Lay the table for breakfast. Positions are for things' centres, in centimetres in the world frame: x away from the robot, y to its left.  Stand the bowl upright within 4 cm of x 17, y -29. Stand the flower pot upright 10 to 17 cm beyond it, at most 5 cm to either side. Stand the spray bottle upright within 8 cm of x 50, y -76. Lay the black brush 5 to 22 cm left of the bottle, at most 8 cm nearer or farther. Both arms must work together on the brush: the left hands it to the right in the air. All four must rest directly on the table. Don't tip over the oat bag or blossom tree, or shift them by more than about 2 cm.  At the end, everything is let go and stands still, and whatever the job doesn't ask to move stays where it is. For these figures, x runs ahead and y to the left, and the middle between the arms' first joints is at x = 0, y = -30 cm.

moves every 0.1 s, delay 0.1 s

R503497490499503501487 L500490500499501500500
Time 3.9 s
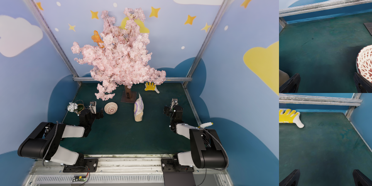C551 R567677363516543589599490486093 L413679360498537593599513497093

R507493479498506503487 L501479500498501500500
R511488466497511504481 L502476501495504499500
R514486459496514505487 L504479503492507498500
R516491454493516506493 L505493501486509498500
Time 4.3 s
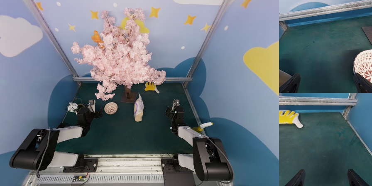C551 R569672358519543588598492482072 L413672361499537593599512496093

R513502464492513505500 L505505496486508499500
R513507461490513505500 L507507494485510499500
R514508457489514505500 L508504494485511498500
R516501451490516506500 L508497498486511498500
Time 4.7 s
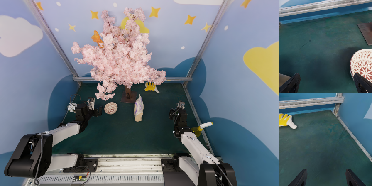C551 R572668348527547584596497471068 L413672361506548588599510488093

R513501460492513505500 L508494499490509498500
R514502460491514505500 L510496497489510498474
R515499459490515505500 L510499495487511498474
R518489455492517505500 L510497497487512498486
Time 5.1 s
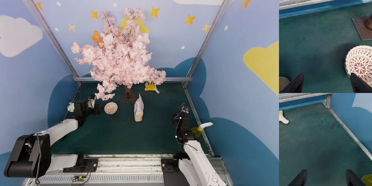C551 R574667336533554577592499461068 L415670362513557581598506480074

R516487465495514504500 L509498497489510498500
R518490462494515504500 L510504495487510498477
R520493459492516504500 L511507493485511497477
R522490454492518504500 L512504495484512497489
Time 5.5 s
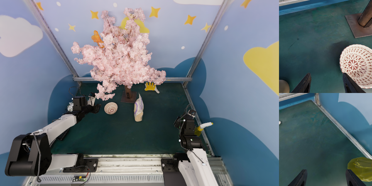C551 R579663326540558571586502450068 L417668362521564574596502471051

R517491465494514503500 L509502495488509498500
R518491465494515502500 L510501494487510497500
R520493466493515502500 L511503492486511497500
R522490465495516502500 L511501495486511497500
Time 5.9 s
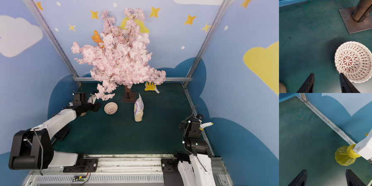C551 R584660315547563561578502438068 L420668363528571565593497463045

R517490473497512501500 L509501494488509497500
R510499480497507501500 L511503493486511496500
R506506486497504501500 L512505493484512496500
R505507489498503500500 L512505495485511496500
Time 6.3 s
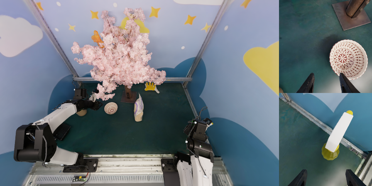C551 R591659308555566552568501427068 L422667364534576555589492456045

R502507492 L510507493489508497500
R500506495 L509510491492506497500
R500503497 L508511492494505497500
R500503497 L508511496495504497500
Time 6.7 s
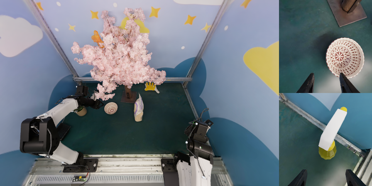C551 R592660306556566550567501425068 L424669364538580546587487452045

R500503497 L508511497496503498500
R500503497 L508511498496503498500
R500503497 L507508499497503498500
R500503497 L507506499498503498500
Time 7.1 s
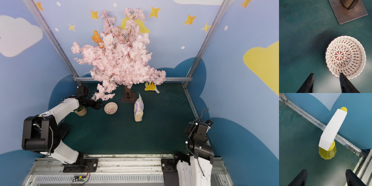C551 R591660306556566550567501425068 L424672364539581544586485452045

R500502497 L506503499499503498500
R500501498 L506501499500503498500
L506501499499503498500
L506501498499502498500
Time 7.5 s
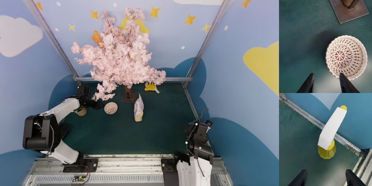C551 R591660306556566550567500426068 L424672364539581543586485452045

L506501498499502498500
L506501498499502498500
L506501498499502498500
L506502498499502498500
L506502498499502498500
L506502498498502498500
L505502497498502498500
L505502497498502498500
L505502497498502498500
L505502497498502498500
L505502497
L504502498
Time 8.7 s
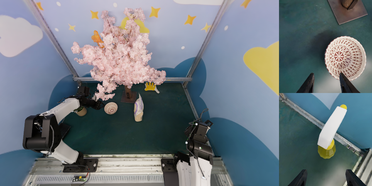C551 R591661305556567550567500426068 L425672364540581543586484451045

L504502498
L503502498
L503501498
L503501498
L503501498
L503501498
L502501498
hold
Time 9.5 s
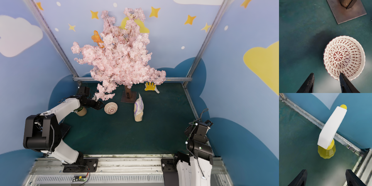C551 R591661305556567550567500426068 L426673364541581542585483451045

hold
hold
hold
R508506505503500497500 L502507506
R515512511505500494500 L504515510
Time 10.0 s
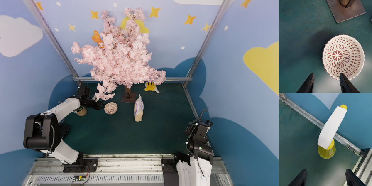C551 R592661305556566550567500425068 L426673363541581541585482450045

R520514517507499492500 L506522514
R520507523509498492500 L507521516
R519498526511497492500 L505516516503499501500
R517494525510497493500 L504511515504498501500
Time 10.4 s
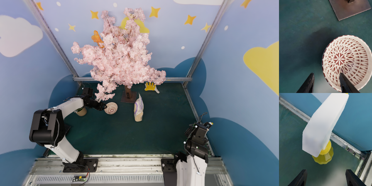C551 R597669306560564549565497424068 L428680365542582538584481449045

R514493523508497495500 L502509513504497501500
R512492521507497496500 L501508512503497501500
R509492517506497497500 L499507509502497501500
R508493514506498497500 L498508507501497501500
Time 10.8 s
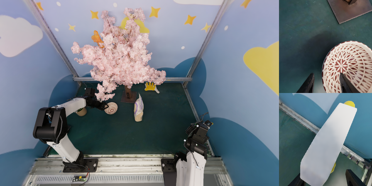C551 R601669311562559552566497425068 L430683368543581539583481448045

R508494513505498498500 L499506507502497501500
R508495513504498498500 L499507508502497501500
R509496513503499499500 L500508507501497501500
R507495512504498499500 L499507506501497501500
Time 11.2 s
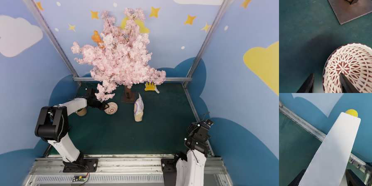C551 R603670313562558553566498425068 L431685369543581540583482447045

R505494510504499499500 L498505505501496501500
R503492509505499498500 L497502505501496501500
R502493508504499498493 L497502504501496501493
R501494507504499499493 L497502503501497502493
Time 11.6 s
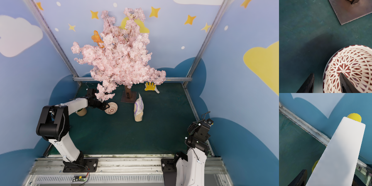C551 R604670314562558553566498425067 L431686370543581540583481448044

R501495506503499499486 L497502503501497502486
R501495506503499499486 L496502503501497502486
R501495506503499499486 L496502503501497502486
R501495506503499499486 L496502503501497502486
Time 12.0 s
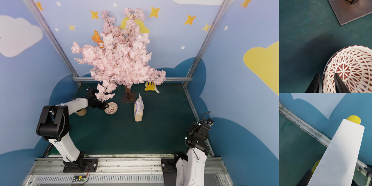C551 R604669314562557553566498425048 L432686370543581540583481448025

R501495506503499499486 L495502503501497502486
R501495506503499499486 L495502503501497502489
R500496505502499499486 L496502502500497501492
R500497504502499500486 L496502501500497501493
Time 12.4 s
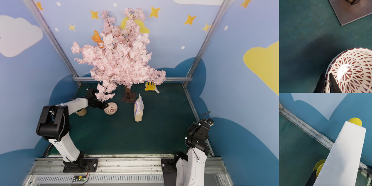C551 R605669314563557554566498425031 L431686370543581540583482448010

R500497503502499500486 L496502501500497501495
R500497503502499500493 L497502501500497501495
R500497503502499500493 L497502501500497501491
R500497503501499500493 L497502501500497501491
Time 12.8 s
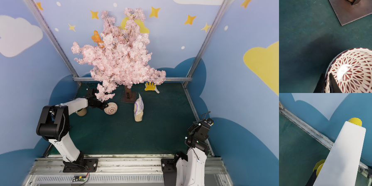C551 R604669315562557554566499425030 L431686370543581540583482448009

R500497503 L496502501500497501491
R501497502 L497502501500497501491
R500497502 L497502501
R500497502 L497502501
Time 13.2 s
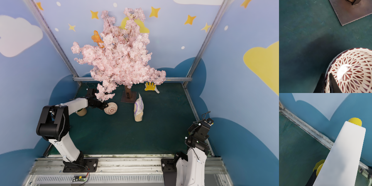C551 R604669315562557554567499425030 L431686370543581540584482448009

R500497502 L497502501
R500497502 L497502501
R500497502 L497502501
R500497502 L497502501
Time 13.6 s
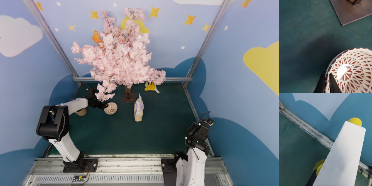C551 R604669315562557554567499425030 L431686370542581541584482449009

R501497502 L498502501
R501497502 L498502501
R501497501 L498502500
R501497501 L498502500
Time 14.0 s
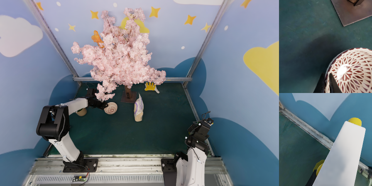C551 R604669315562557555567499425030 L431686371542581541585482450009

R501497501 L498502499
R501497501 L499502499
R501497501 L499502499
R501497501 L499502499
R501497501 L498502499
R501497501 L498502499
R501497500 L499502499
R500497500 L499502499
R501497500 L499502499
R501497500 L499502499
R501497500 L499502499
R501497500 L499502499
R501487503 L500491497
R501477506 L501480495
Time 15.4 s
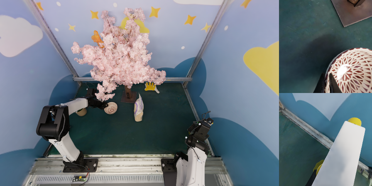C551 R604669315561557555567499426030 L431686371542581542585482450009

R500464520501499499490 L505461486
R499459531500498499490 L508442477
R498473539499498500490 L514445467
R500489538499499500490 L516456462503501497491
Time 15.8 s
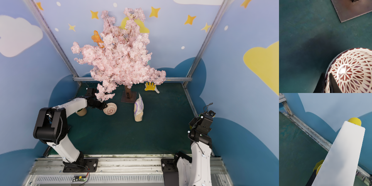C551 R604657325559555559571499429030 L431680366538583540586484451009

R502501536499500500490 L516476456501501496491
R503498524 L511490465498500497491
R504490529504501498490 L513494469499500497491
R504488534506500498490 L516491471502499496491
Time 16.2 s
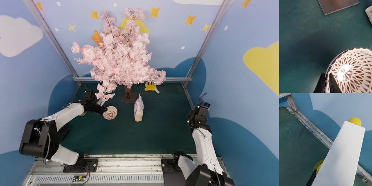C551 R603660335555561558574497433030 L435676354539584539585485449009

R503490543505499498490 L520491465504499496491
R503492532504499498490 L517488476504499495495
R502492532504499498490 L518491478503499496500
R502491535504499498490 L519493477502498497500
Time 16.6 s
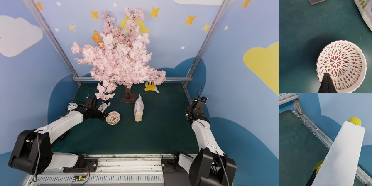C551 R603660347552560560577498436030 L440677343540583539584484448000

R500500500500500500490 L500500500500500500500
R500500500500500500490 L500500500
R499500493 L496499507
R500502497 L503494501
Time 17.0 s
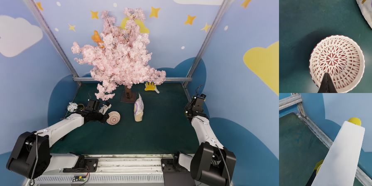C551 R603659351551559562578498437030 L441679340539583539585484449000

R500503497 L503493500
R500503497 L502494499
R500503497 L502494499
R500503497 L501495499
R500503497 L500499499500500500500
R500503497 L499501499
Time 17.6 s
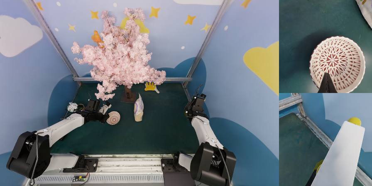C551 R603659351551559562578499437030 L441679340539583540585485449000

R500503497
R500503497
R500503497 L501498499
R500502498 L501497499
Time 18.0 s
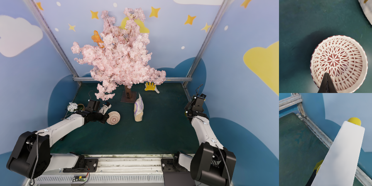C551 R603659351551559562578498437030 L441680340538583540585486449000

R500502498 L501498499
R501502498 L501498499
R501501498 L501498499
R501501499 L501498499
L501497499
L501498499
R501501499 L501498499
L501498499
L501498499
R501501499 L501497499
L501498499
L501498499
L501498499
L501498499
L501498499
L501498499
L501498499
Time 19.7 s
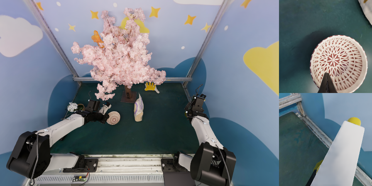C551 R603659351551560562578498437030 L441680340538583540585485449000

L501497500
L501497501
L501497501
L501497502
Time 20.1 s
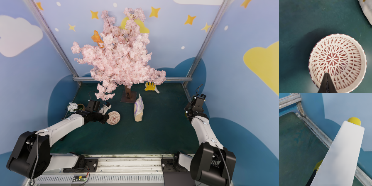C551 R603659351551560562578498437030 L441680340539584539585485449000

L501497502
L501497502
R499499502 L501497502
R499498502501499500490 L501497502
R499498502 L500497502
R499498503 L500497502
R499498503 L500497502
R499498503 L501497502
R499498503 L501497502
R499498503 L501497502
R499498503 L500497502
R499498502 L500497502
R499498502 L500498501
R499498502
R499498502
R499498502
R500498502
R500498502
R500498502
R500498501
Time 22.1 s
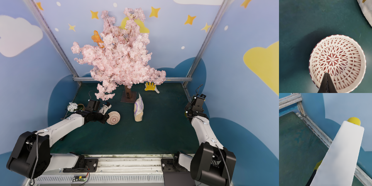C551 R603659351551560562578498437030 L441679340539583539585485449000

R500498501
R500498501
R500498501
R500498501
R500498501
R500498501
R500498501
R500498501
R500498501
R500498501
R500499512 L494496503502499498540
R499499523501498499490 L488493506504498496540
R499498537501497499490 L485494508506498495529
R499493546503496499490 L487498507507498495506
R498489550504496498490 L490504505507500495500
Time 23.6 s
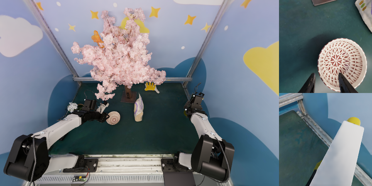C551 R603662357549561562579498439030 L438676342540580544585484450043

R499490536504497498490 L495505503505501496500
R498492535503497498490 L500508506504501497500
R498494538502497499490 L505511509503501497500
R497494547502496499490 L507517510502500498500
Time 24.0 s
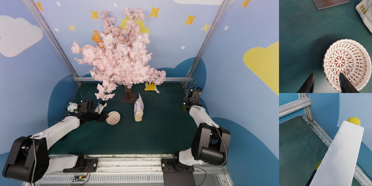C551 R603661369548559565581499441030 L436677344543576548585484450044

R496495537502497499490 L505519506
R496499535502496499490 L505519505
R496501534502496499490 L507517506
R496502536502496499490 L507518505
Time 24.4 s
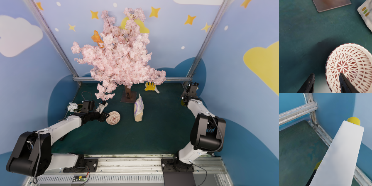C551 R603661381546558567583499444030 L437680346544575550585484449044

R495509526501497499490 L507520505
R495512516 L506520506
R497511509 L505519504
R497511506 L502515502
